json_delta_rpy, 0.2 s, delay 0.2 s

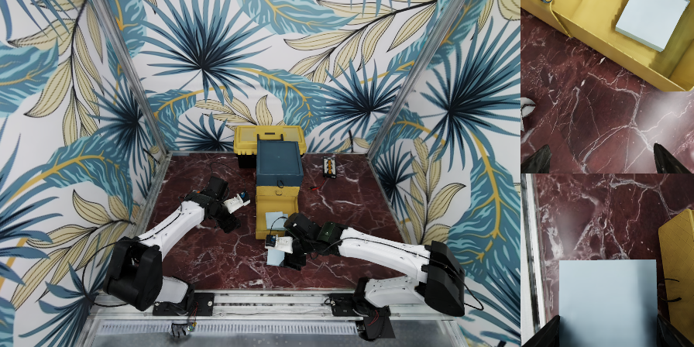R 141 -37 101, 7 46 -89, 99 -11 3, 74. L 280 150 108, 27 -38 -88, -85 -52 -3, 82. Camera -131 63 877, 64 -2 -77, 0 -100 2

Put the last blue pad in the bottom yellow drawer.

{"right": {"position": {"x": 61.0, "y": -9.1, "z": -4.8}, "rotation": {"roll": 0.6, "pitch": -1.9, "yaw": 0.3}, "grip": 0.59}, "left": {"grip": 0.87}}
